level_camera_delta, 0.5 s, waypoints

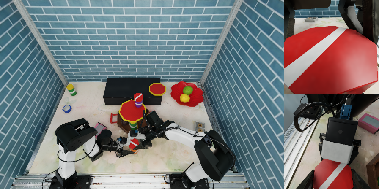R -35 778 294, -78 60 -20, -24 1 97, 57. L -46 849 291, 96 28 -1, 0 -1 -100, 46. Camera 890, 1 77 64, 100 -1 0

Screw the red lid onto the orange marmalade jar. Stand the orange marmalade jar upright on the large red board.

R501507498499500499488 L500500500500500500488
